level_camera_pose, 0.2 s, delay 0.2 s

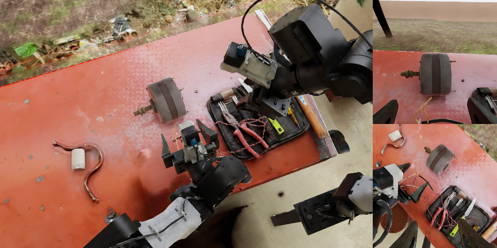R 118 547 276, -52 83 20, 33 -2 94, 55. L -12 707 254, -39 20 90, 92 -2 40, 91. Camera 826, 0 93 36, 100 0 0
R530637319448583520533498594055 L497677313461520590592498540091

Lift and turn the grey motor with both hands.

done
